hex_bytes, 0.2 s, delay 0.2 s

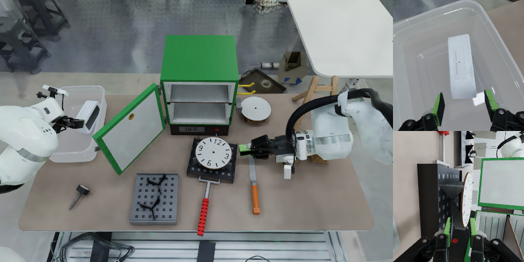R 158 782 438, -98 21 -2, -21 -98 0, 30. L -473 765 561, 12 79 61, 97 2 -23, 65. Camera 867, -1 83 56, 100 1 0

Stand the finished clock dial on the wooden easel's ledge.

80780088A800800800A6A8008008008008008003EE
